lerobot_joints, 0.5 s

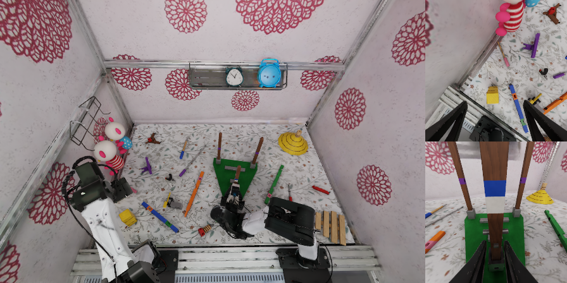R joints 69 116 43 34 77 40, 284 -40 74, 97 -21 -12, -21 -98 -1, 29. L joints 34 62 65 -68 -1 -3, 194 446 208, 34 25 -91, 58 -81 0, 92. Camera -93 83 909, 62 -3 -79, -2 -100 2
{"right_j1.pos": 68.7, "right_j2.pos": 116.3, "right_j3.pos": 43.4, "right_j4.pos": 34.1, "right_j5.pos": 77.5, "right_j6.pos": 39.6, "right_grip.pos": 31, "left_j1.pos": 34.2, "left_j2.pos": 62.5, "left_j3.pos": 65.0, "left_j4.pos": -68.0, "left_j5.pos": -0.9, "left_j6.pos": -2.5, "left_grip.pos": 100}

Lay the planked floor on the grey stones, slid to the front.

{"right_j1.pos": 71.4, "right_j2.pos": 111.3, "right_j3.pos": 45.6, "right_j4.pos": 9.2, "right_j5.pos": 79.7, "right_j6.pos": 54.5, "right_grip.pos": 33, "left_j1.pos": 34.2, "left_j2.pos": 62.5, "left_j3.pos": 65.0, "left_j4.pos": -68.0, "left_j5.pos": -0.9, "left_j6.pos": -2.5, "left_grip.pos": 100}
